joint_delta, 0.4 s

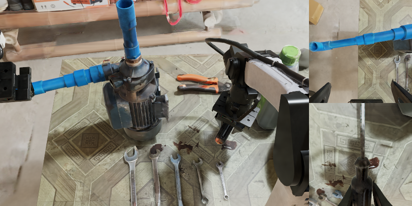R joints 1 97 69 -60 -1 37, 309 -217 76, 4 2 -100, -58 -81 -4, 29. L joints 13 78 98 -85 7 11, 274 274 296, 43 -2 -90, 1 -100 3, 92. Camera -135 6 774, 61 -4 -79, -6 -100 0

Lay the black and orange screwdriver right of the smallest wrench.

R463339317534488309471
